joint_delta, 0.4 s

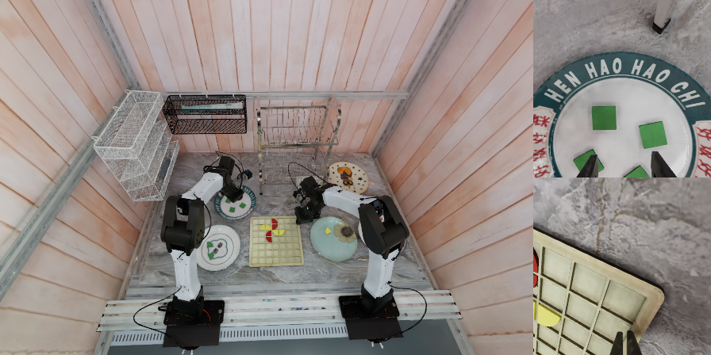R joints 25 112 74 -44 -19 8, 326 -94 24, -3 35 -93, 30 -89 -35, 3. L joints -12 116 90 -44 11 36, 446 175 65, 27 -25 -93, -76 -65 -4, 36. Camera -107 68 892, 62 -3 -78, -3 -100 1

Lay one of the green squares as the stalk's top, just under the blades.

R498487496501490501499 L524561531524531496501
